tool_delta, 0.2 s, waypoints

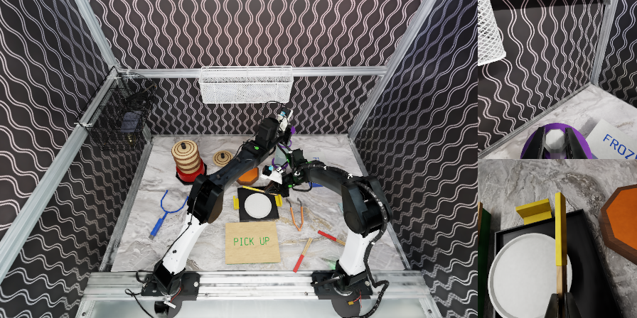R 113 802 465, -73 68 0, 14 15 98, 6. L 200 616 668, 63 17 76, 77 0 -64, 18. Camera 879, -1 78 62, 100 1 0

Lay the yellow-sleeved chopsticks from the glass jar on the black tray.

R496526509503490479497 L500500500501501500496
